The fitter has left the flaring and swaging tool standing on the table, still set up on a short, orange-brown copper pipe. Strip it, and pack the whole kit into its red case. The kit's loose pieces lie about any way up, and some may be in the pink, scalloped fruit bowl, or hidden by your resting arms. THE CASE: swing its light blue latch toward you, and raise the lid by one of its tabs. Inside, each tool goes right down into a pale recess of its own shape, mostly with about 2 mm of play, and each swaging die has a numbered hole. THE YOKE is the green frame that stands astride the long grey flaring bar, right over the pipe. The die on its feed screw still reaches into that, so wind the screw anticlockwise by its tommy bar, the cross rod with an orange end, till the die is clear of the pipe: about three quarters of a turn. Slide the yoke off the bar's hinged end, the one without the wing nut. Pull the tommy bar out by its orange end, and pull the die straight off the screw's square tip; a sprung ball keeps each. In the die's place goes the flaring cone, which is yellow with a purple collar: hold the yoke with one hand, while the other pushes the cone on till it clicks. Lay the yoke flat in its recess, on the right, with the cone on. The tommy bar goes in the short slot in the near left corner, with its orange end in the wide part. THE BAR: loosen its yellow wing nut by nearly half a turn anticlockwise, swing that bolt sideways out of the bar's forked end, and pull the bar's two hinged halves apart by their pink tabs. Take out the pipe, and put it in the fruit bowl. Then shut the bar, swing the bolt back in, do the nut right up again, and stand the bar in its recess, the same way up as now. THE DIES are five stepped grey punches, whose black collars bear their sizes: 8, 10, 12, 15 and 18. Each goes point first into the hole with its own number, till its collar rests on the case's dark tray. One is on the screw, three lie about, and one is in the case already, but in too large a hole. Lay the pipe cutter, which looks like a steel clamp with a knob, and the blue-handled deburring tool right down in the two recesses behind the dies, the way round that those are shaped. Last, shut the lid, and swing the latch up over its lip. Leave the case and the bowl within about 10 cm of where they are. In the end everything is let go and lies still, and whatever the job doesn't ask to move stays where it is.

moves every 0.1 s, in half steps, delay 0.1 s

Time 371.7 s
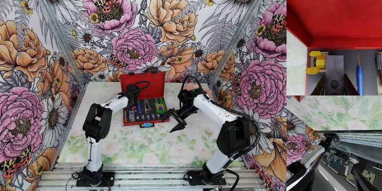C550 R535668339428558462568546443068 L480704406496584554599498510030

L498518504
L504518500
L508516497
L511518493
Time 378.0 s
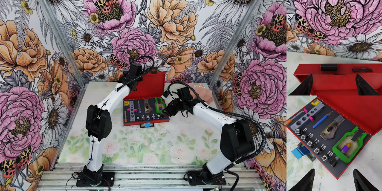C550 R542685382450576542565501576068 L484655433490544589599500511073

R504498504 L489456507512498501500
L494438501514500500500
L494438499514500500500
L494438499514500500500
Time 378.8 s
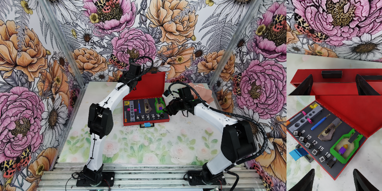C550 R542684383450575544565499576068 L482655436489543590599502511073

L494478495
L496494496
L498506498
L500510500
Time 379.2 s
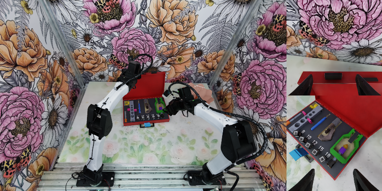C550 R542684383450575544565499576068 L482650435488540591599501512073

L500512500
L500512500
L500512500
L500510500
L500512500
L500510500
L500510500
L500508500
L500508500
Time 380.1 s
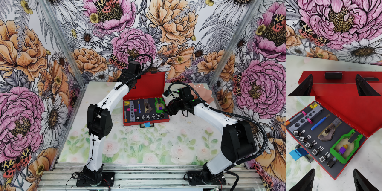C550 R542684383450575544565499576068 L482650435488540591599501512073

L502506500
hold
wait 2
R527506479489512495500 L499512510
R553512458479524488500 L500524520502500498500
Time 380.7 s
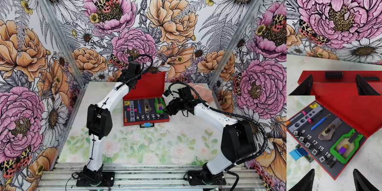C550 R542684383450575544566499576068 L482651435488541591599502512073

R590504434472540483500 L499540526
R614494420470550480500 L497558530498500500500
R627488414468556480500 L497558526
R631490408466556478500 L500550522
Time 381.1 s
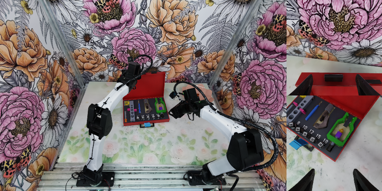C550 R554682374462582543578503563068 L481653436488539591599501513073

R632498404464556478500 L502538514
R632502400462556478500 L503530512
R627496410466556480500 L503528510
R620488421472554483500 L503530510
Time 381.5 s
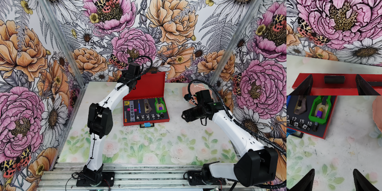C550 R573677362480589540592503538068 L481654437488539591599501513073

R581490447479536486500 L501530510
R544490471489520491500 L499524506
R517494488495508493500 L500514504
R509494495499504494500
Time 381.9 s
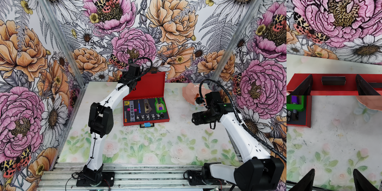C550 R585677354492594534598501521068 L481659439488541590599501513073

R506492499 L502494500
R506492501 L502494500
R504492502 L500494500
R502492502 L500494500
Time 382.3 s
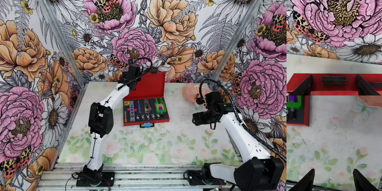C550 R586677354493594533598500519068 L481659439488541590599501512073

R500496502 L500494500
L500494500
L500494500
L500494500
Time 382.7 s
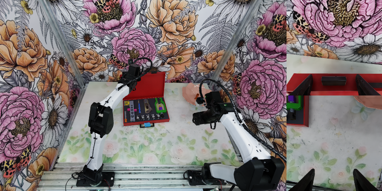C550 R586676354494594533598499519068 L481659439488541590599502512074

L500494500
L500494500
L500494500
L500494500
L500494500
L500494500
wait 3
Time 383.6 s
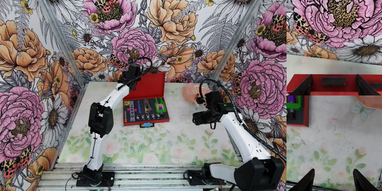C550 R586676354494594534598499519068 L481658439488541591599501512074

hold
L500502498500500500462
L500502498500498500462
L500502498500498500481
hold
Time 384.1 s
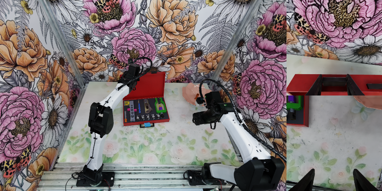C550 R586676354494594534598499519068 L481658439488541590599502513040

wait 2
L506498485498500500506
L508494469494502499500
L509490441488500499500
L512486411482500498500
L512488409480500498500
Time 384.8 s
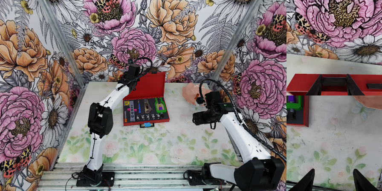C550 R586676354494594534598499519068 L481657436488541590599501513040

L513494401478500500500
L514500397478500500500
L515504387476500499500
L516514381474500499500
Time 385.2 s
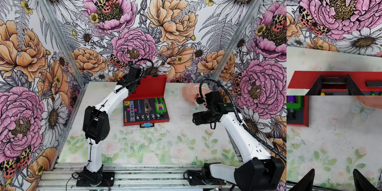C550 R586676354494594534598499519068 L482656424488548587599501513040

L516520381474500499500
L515526383474502499500
L515536385474502497500
L515542387474502497500
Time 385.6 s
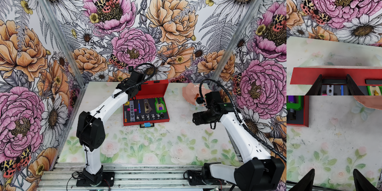C550 R586676354494594534598499519068 L484657410488556582599501513040

L515548389474502499500
L514556393472502499500
L514564395472502499500
L514570397472504499500
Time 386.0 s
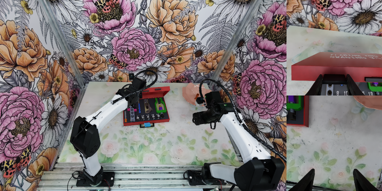C550 R586676354494594534598499519068 L486662396489563577599501514040

L513578399470504499500
L513584403470504501500
L513590407470506501500
L510600411468506502500
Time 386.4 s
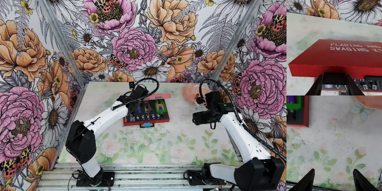C550 R586676354494594534598499519068 L487670385489569572599499515040

L509606417468508502500
L511610423466508502500
L510616429466508502500
L507618438468506502500
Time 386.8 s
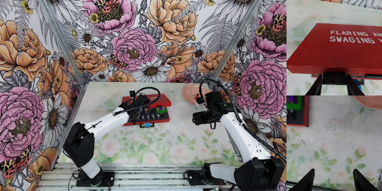C550 R586676354494594534598499519068 L489682375491576565599499515040

L508612447472506501500
L506590460476506501500
L505580470480504502500
L502568478484502502500
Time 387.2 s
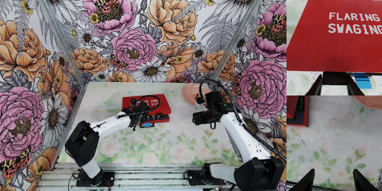C550 R586676354494594534598499519068 L489694369492582556599500513040

L502566480484502502500
L502562482486502500500
L502552486488502501500
L499540488492502499500
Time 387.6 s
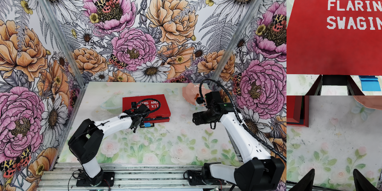C550 R586676354494594534598499519068 L490701367492585552599501513040

L499538490492500501500
L501538490492502501500
L501538490490502501500
L499538490490500499500
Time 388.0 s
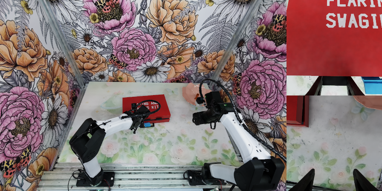C550 R586676354494594534598499519068 L490704366492586550599501512040

L501534490492500499500
L501530490492502499500
L501524492494502499500
L501522492494502499519
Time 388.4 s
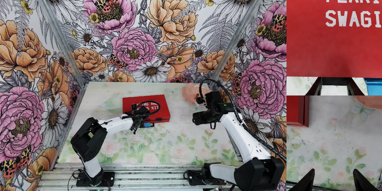C550 R586676354494594534598499519068 L490707366493587549599501513040

L503520492494502499519
L499518490494502501511
L493514489494500503500
L491510489496500504500
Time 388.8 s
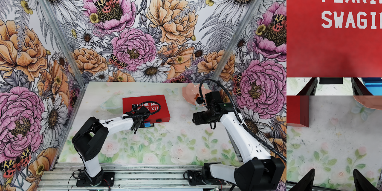C550 R586676354494594534598499519068 L491708366495588548599499512057

L493506493
L493504493
L494502495
L496502498
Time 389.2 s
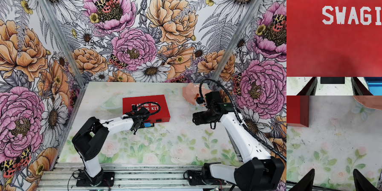C550 R586676354494594534598499519068 L491709365494588547599500512057

L496500498
hold
hold
hold
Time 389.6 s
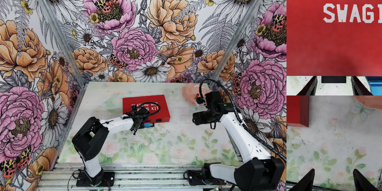C550 R586676354494594534598499519068 L490709365494588546599501512057

hold
L494486483498498504500
L488476466493498509500
L494436465502496504500
L507392471512496497500
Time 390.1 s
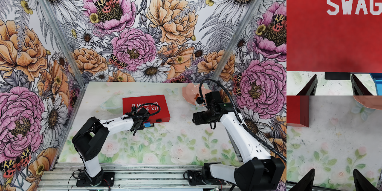C550 R586676354494594534598499519068 L489710362490590543599505512057

L550372482534500486500
L584376489547504479500
L601456483550512486500
L604522486549514490500
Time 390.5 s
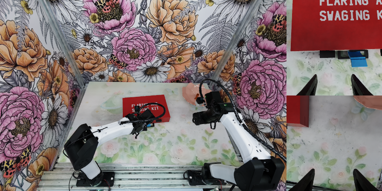C550 R586676354494594534598499519068 L497696356497584554600500506057

L592574488543514495460
L584600489536514500460
L555580514527508497471
L530556536521502494490
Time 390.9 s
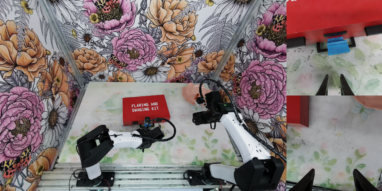C550 R586676354494594534598499519068 L510712349501576565600504493016

L510516551517496492500
L500498556513494495500
L501476546510496497500
L504462535508500497500
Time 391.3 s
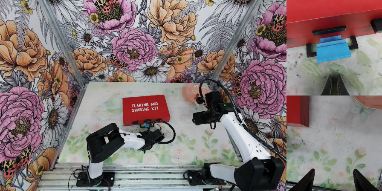C550 R586676354494594534598499519068 L510718354501574568600504494009

L511452531508500497500
L511444531507502495500
L510438537509500493500
L509434541509498491500
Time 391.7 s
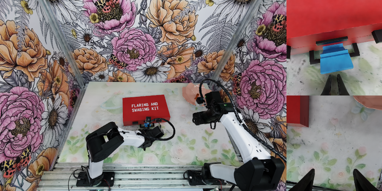C550 R586676354494594534598499519068 L510716357500573568600505494009

L511438544507500491500
L509442543507500493500
L509446547507502493500
L508442557509500491500
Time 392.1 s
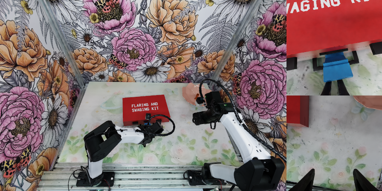C550 R586676354494594534598499519068 L509712360500574568600506494009

L508446549511498491500
L510454537511498491500
L511462523509500491500
L512464521509500491500
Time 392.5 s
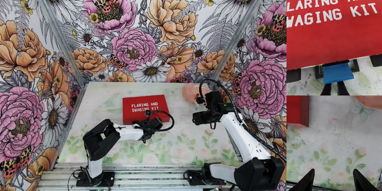C550 R586676354494594534598499519068 L509710365500573568600505494009

L512464521509500491500
L512464521509498491500
L512464519509498491500
L512466517509498491500
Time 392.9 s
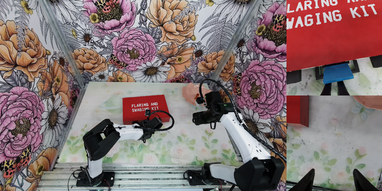C550 R586676354494594534598499519068 L509709365500573568600505494008

L509474511507500493500
L507478511507500495500
L507480511507498495500
L507482511507498495500
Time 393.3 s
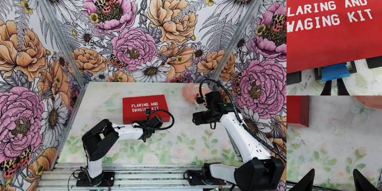C550 R586676354494594534598499519068 L510708366502573568600504493008

L505484511506498497500
L504478486504498500500
L500474462500500504500
L481458437494504503500
L455456420483510506500
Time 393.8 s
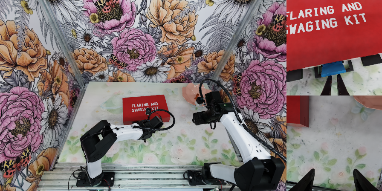C550 R586676354494594534598499519068 L511703365504571570600501493008

L396478420468512515540
L350516421453514527540
L323544424440518533540
L323550424434522533523
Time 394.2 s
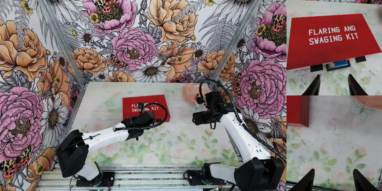C550 R586676354494594534598499519068 L498684361509569572600494493052

L339548415432528529513
L351546409431532524500
L360544408429534520500
L371534411430534516500
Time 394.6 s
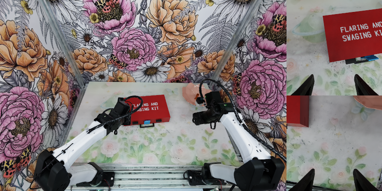C550 R586676354494594534598499519068 L469678360503579561600501494069

L381516430439528509500
L388506443445522502500
L440522447452520497500
L494546447457524493500
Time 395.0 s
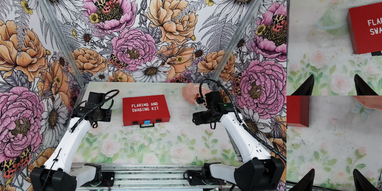C550 R586676354494594534598499519068 L442669358496585552600508496069

L536568448457526489500
L538568452459520487500
L535564458463514488500
L533562461465512488500
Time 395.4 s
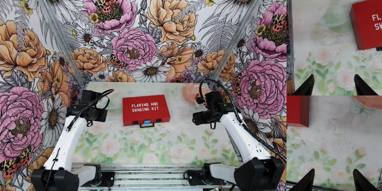C550 R586676354494594534598499519068 L440669356497588548599509489069

L528552465471508491500
L520538470479506492500
L510520479487502494500
L503508488494500497500
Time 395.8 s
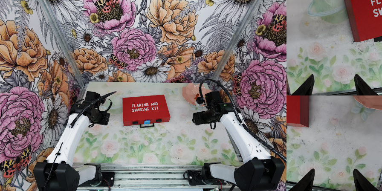C550 R586676354494594534598499519068 L443675352503593537599503484069

L500504496
hold
hold
hold
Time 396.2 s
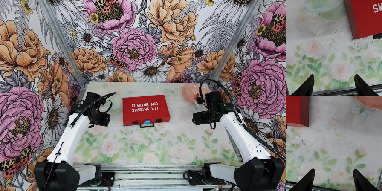C550 R586676354494594534598499519068 L444676351504594534599502484069

L498498504
L498498504
L498498504
L498498504
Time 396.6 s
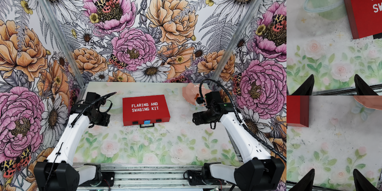C550 R586676354494594534598499519068 L444676351504594534599502484069

hold
hold
hold
hold
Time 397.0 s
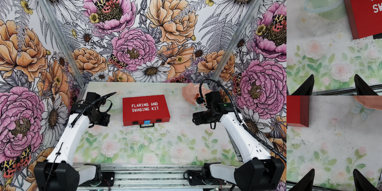C550 R586676354494594534598499519068 L444676351504594534599502484069

hold
hold
hold
hold
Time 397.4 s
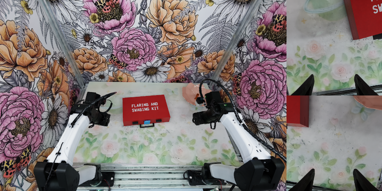C550 R586676354494594534598499519068 L444676351504594535599502484069

done
